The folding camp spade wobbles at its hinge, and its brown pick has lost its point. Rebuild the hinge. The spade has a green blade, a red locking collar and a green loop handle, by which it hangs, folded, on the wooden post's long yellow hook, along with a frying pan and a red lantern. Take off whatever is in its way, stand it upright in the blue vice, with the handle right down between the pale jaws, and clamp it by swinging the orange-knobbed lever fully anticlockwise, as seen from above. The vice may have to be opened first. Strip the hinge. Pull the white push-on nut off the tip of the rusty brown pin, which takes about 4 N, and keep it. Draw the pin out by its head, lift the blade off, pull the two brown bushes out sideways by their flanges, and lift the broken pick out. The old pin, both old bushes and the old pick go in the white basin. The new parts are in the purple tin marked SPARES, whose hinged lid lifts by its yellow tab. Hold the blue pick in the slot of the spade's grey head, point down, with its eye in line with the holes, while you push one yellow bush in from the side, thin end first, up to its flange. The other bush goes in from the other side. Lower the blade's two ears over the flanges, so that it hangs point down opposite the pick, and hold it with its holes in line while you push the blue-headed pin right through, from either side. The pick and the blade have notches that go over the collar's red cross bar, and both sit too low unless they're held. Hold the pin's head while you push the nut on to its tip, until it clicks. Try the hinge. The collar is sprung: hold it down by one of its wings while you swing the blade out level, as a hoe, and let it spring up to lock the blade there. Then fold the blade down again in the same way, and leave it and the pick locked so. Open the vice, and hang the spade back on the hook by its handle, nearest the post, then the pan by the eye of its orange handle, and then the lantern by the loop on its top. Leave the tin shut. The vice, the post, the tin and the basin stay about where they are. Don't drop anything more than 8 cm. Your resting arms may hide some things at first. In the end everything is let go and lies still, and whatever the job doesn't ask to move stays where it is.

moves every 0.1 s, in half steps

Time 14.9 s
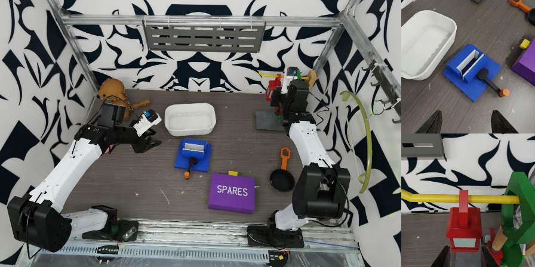C556 R577657413508536593600499492030 L460672364566565536549498413051

hold
R498506531504502502500
R498512564507506502500
R499520571504504502500
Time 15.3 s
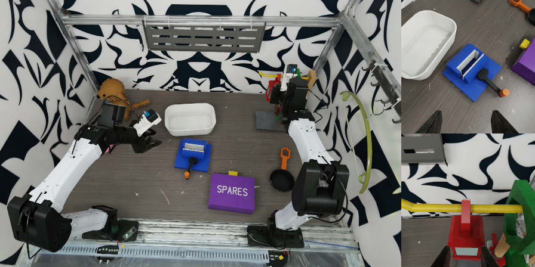C556 R576656417507534594600500492030 L460672364566565536549498413051

R502534562
R509530537
R509514525
R509506519
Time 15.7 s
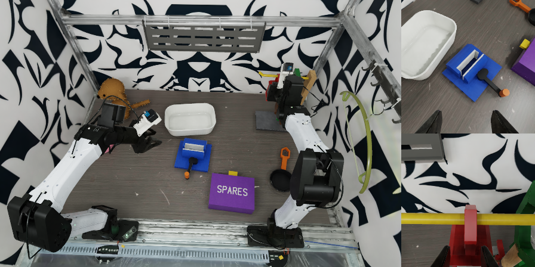C556 R576659422507535593600501492030 L460672364566565536549498413051

R508506515
R509510513
R508514512
R508514512
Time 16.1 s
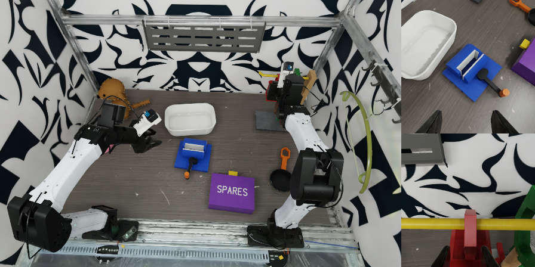C556 R576659423507534594600501492030 L460672364566565536549498413051

R507514510
R505508506
R504500502
hold
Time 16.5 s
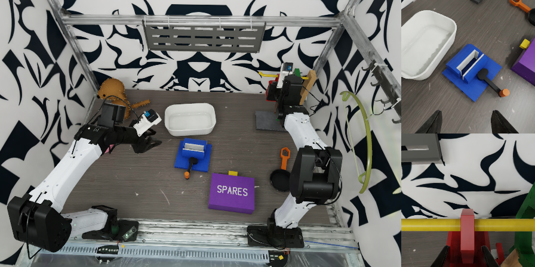C556 R577661424508534594600501491030 L460672364566565536549498413051

hold
hold
hold
R499502499499500501469
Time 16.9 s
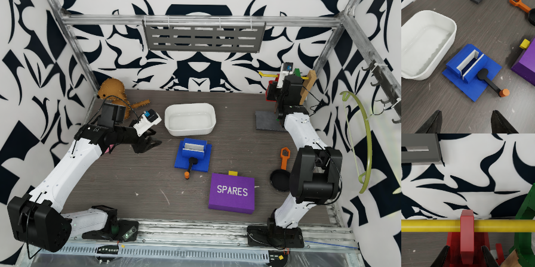C556 R577660424509534594600501491020 L460672364566565536549498413051

R499502499499500501469
R499502499499500501489
R499500499499500501490
R499502499497500500490
R499500499497500500490
R494494497
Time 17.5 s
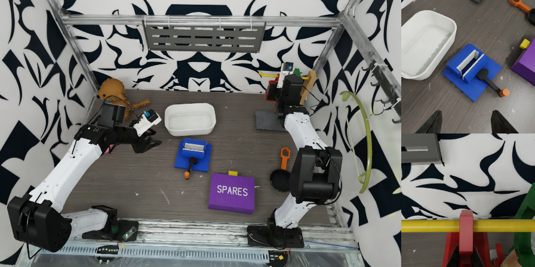C556 R577660424509534594600501490010 L460672364566565536549498413051

R492486494494502500490
R485476495
R476466497499504499490
R460462501
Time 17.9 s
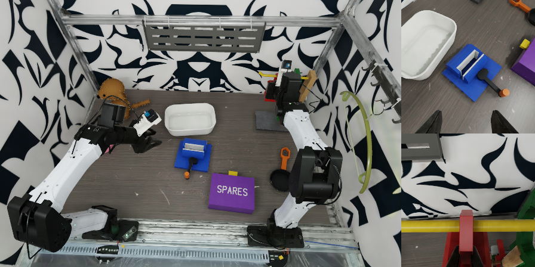C556 R575659423510538592599500490010 L460672364566565536549498413051

R447458504507504499490
R439464507507504499490
R433470509508504500490
R433478509507504499490
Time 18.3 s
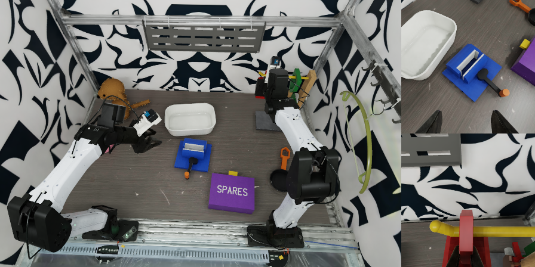C556 R563655424509537593600500491010 L460672364566565536549498413051

R434484511506506500490
R436486512504506499490
R436480512506506500490
R434478511507506499490
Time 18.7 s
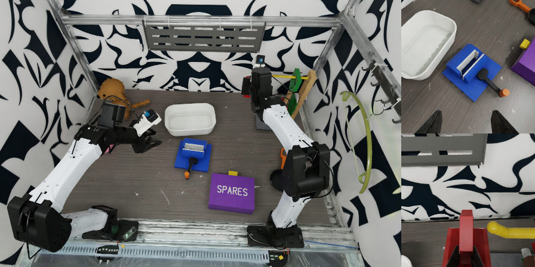C556 R550655426508537592600499491010 L460672364566565536549498413051

R433476512508506500490
R434486522510502502490
R437498532511498503490
R459540556513492502490
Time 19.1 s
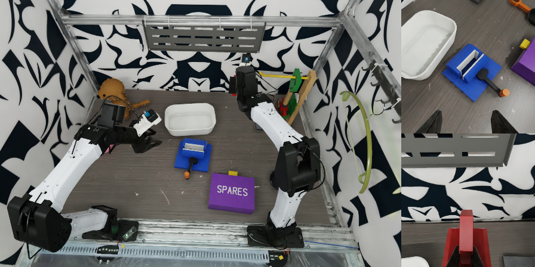C556 R539657429506537593600499493010 L460672364566565536549498413051

R476570578514490504490
R485596591513486502490
R489612593510484502490
R495616590507484499490
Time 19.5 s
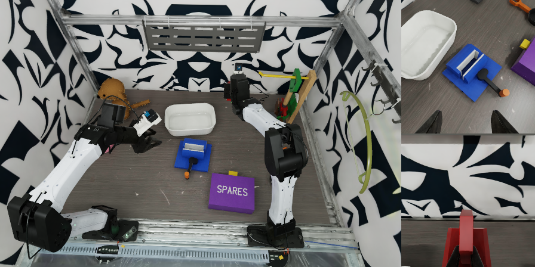C556 R536679441502540592600500498010 L460672364566565536549498413051

R494608589508486500490
R490588582514486501490
R489570574518486502490
R490548549518490502490
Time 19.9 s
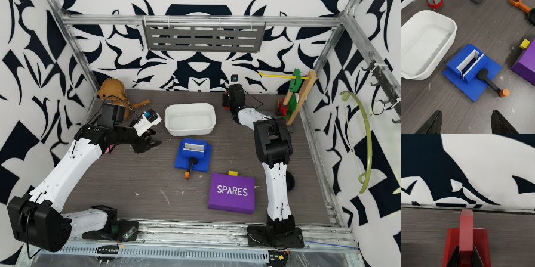C556 R536703451498543590600500502010 L460672364566565536549498413051

R494534532517492501490
R496512517514494501490
R499508511510496499490
R501508504506496497490
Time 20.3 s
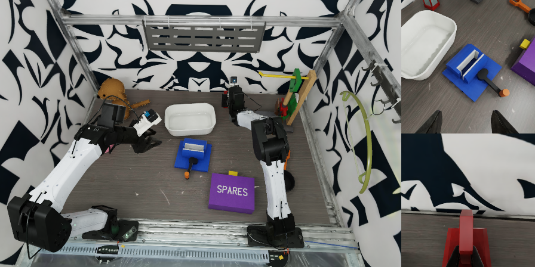C556 R535705454497538592600501503010 L460672364566565536549498413051

R503508503
R503508503
R503508503
R501508501
